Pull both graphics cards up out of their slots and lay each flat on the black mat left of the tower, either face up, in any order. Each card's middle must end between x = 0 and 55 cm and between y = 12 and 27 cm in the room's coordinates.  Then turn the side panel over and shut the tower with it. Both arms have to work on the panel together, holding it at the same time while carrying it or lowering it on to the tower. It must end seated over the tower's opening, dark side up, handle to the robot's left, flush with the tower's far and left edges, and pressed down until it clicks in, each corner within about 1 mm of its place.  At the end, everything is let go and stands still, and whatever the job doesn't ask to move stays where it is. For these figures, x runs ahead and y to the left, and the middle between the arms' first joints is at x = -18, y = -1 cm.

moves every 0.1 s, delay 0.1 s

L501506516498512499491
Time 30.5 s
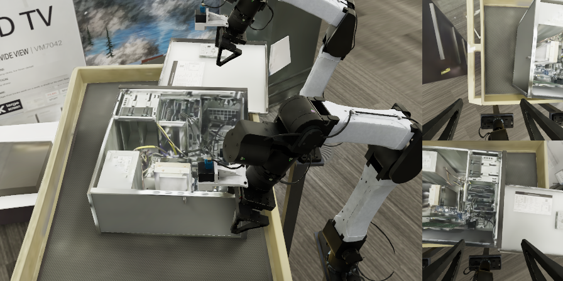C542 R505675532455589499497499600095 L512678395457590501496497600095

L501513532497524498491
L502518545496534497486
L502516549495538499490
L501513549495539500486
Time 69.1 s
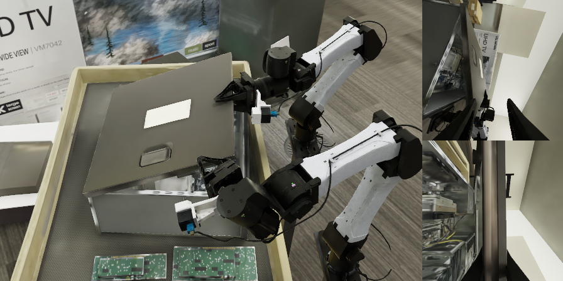C542 R503678482410501456498400502019 L497667416442512581479402499051

R491440509498513517490
R491445510499512516490
R493444509498510517490
R493445512497509517490
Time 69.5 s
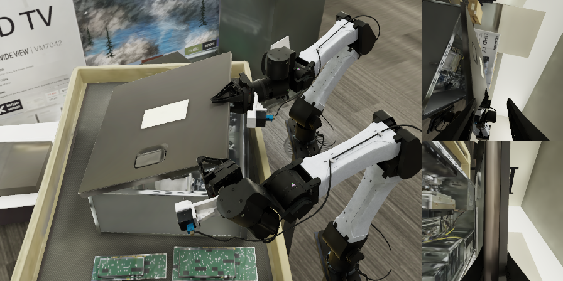C542 R501677480407505464496400496019 L497667416442512581479402499051

R493446513496508517490
R493446514496508517490
R493446514496508517490
R493446514496508517490
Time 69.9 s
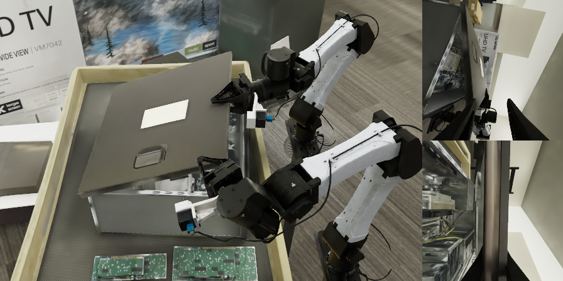C542 R501677480407505464496400496019 L497667416442512581479402499051

R494447514496508517490
R496450515494507517490
R498452514493507517490
R500454512491505516490
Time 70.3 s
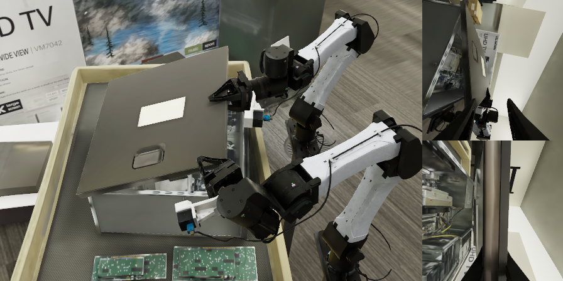C542 R500676480406506466497400491019 L497667416442512581479402499051

R502456507490503515490
R503457506489502514490
R503457506489502514490
R503457506489502514490 L497513506501498496500
R503457506489502514490 L494527512503496492500
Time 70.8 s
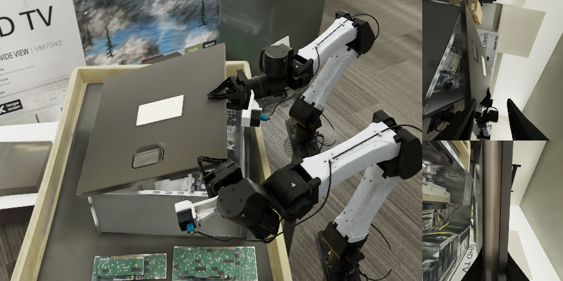C542 R499675481405505469498401489019 L497667416442512581479402499051

R503457506488502514490 L494527511503496493500
R503458506488502514490 L493527513503494493500
R503457506488502514490 L490524512501493494500
R503458506488502514490 L493518510501494496500
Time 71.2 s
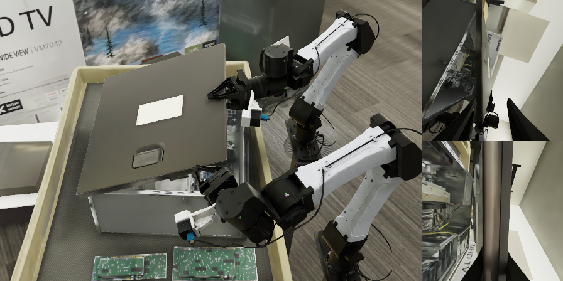C542 R499675481405505469498401489019 L495678420441514580468405494051

R503458506488502514490 L491515510501494497500
R503457506488502514490 L489513509500494498500
R503458506488502514490 L487512513500495499500
R503458506488502514490 L485509516500496500500
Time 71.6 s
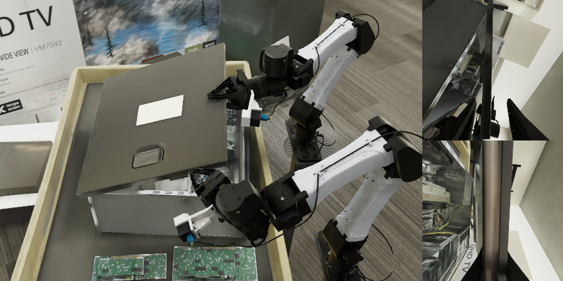C542 R499675481405505469498401489019 L493683424440517578463407491051

R503458506488502514490 L487506510500496500500
R503458506488502514490 L487506508500497500500
R503458506488502514490 L488506507499497500500
R503458505488502514490 L489506508
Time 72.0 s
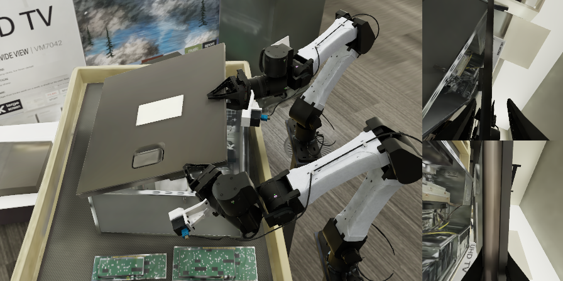C542 R499675481405505469498401489018 L490684428439517577463408491051

R503458505488502514490 L492504506
R503457506488502514490 L493502504
R503458505488502514490 L493501504
R503458505488502514490 L492502506
